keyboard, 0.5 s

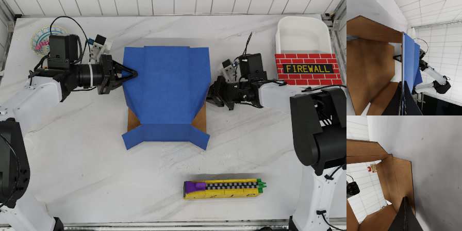R 90 833 434, -79 58 19, 56 82 -14, 0. L -109 692 425, 90 36 24, 36 -93 1, 3. Camera 846, 0 91 40, 100 0 0

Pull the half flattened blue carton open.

L> r1 w2 x3
